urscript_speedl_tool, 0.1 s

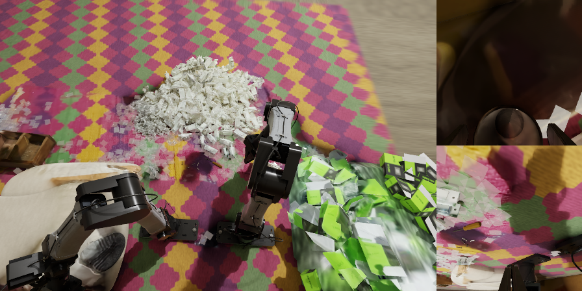R 123 793 403, -40 90 -19, 47 2 -88, 3. L -440 860 -29, -20 80 -56, -93 2 36, 75. Camera 907, 2 86 51, 100 -2 0

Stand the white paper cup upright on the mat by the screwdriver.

speedl(in_tool([0.000, 0.000, 0.000, 0.00, 0.00, 0.00]), a=5) # right
rq_move(255) # right
speedl(in_tool([0.019, 0.013, -0.007, 0.00, 0.02, -0.04]), a=5) # left
rq_move(50) # left
